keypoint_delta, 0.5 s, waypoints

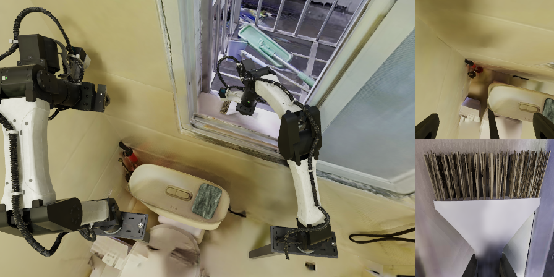R 156 850 565, -6 99 15, 34 -12 93, 20. L -313 561 407, 6 87 50, 99 -1 -11, 94. Camera 869, 1 89 46, 100 -1 0

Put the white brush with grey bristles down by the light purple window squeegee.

R495479499502498526488501490 L500500500
